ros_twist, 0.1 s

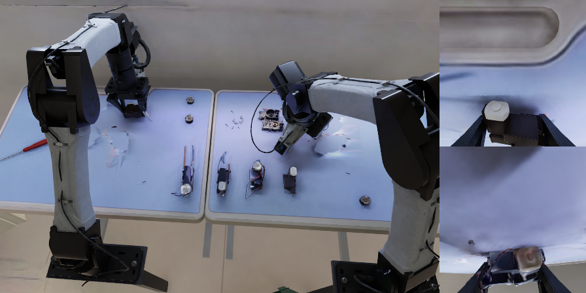R 391 -180 20, 38 -33 -87, 65 76 0, 52. L 407 310 19, -26 0 -97, 2 -100 -1, 57. Camera -79 1 727, 47 7 -88, 8 -100 -4

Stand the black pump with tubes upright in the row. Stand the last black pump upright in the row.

right_twist: {linear: {x: 0.010, y: 0.004, z: 0.057}, angular: {x: 0.11, y: -0.01, z: -0.04}}
right_gripper: {position: 0.044}
left_twist: {linear: {x: 0.002, y: 0.005, z: 0.052}, angular: {x: -0.08, y: -0.04, z: -0.07}}
left_gripper: {position: 0.051}
